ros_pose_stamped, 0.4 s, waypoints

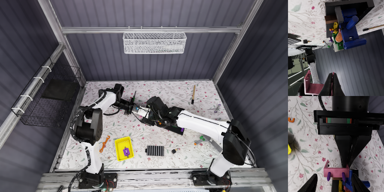R 305 57 170, 47 53 -71, 88 -31 35, 60. L 344 74 149, -14 -87 -47, 92 -29 26, 4. Camera -123 62 872, 63 -1 -78, -2 -100 0
right_pose: {position: {x: 0.3051, y: 0.0568, z: 0.1700}, orientation: {x: -0.717, y: -0.583, z: -0.377, w: 0.065}}
right_gripper: {position: 0.0599}
left_pose: {position: {x: 0.3443, y: 0.0741, z: 0.1489}, orientation: {x: 0.728, y: 0.455, z: -0.338, w: 0.386}}
left_gripper: {position: 0.0042}

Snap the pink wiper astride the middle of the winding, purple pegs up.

right_pose: {position: {x: 0.3116, y: 0.0617, z: 0.1656}, orientation: {x: -0.717, y: -0.577, z: -0.385, w: 0.067}}
right_gripper: {position: 0.0598}
left_gripper: {position: 0.0000}
